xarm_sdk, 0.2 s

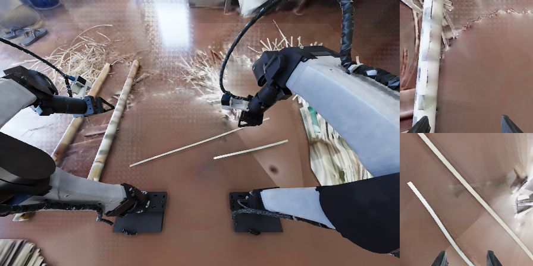R 292 -174 173, 4 16 -99, 94 -34 -2, 39. L 367 418 150, 52 -17 -84, 7 -97 24, 70. Camera 56 -6 557, 43 0 -90, 0 -100 0
right.set_servo_cartesian([292.0, -174.2, 173.1, -179.1, -9.3, 69.7])
right.set_gripper_position(353)
left.set_servo_cartesian([366.5, 418.4, 150.2, 163.9, -29.5, 12.2])
left.set_gripper_position(643)

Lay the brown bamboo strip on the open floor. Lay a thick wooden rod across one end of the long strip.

right.set_servo_cartesian([294.6, -156.5, 144.1, -179.0, -5.7, 84.3])
right.set_gripper_position(342)
left.set_servo_cartesian([394.7, 444.7, 134.2, 160.4, -33.3, 13.1])
left.set_gripper_position(633)
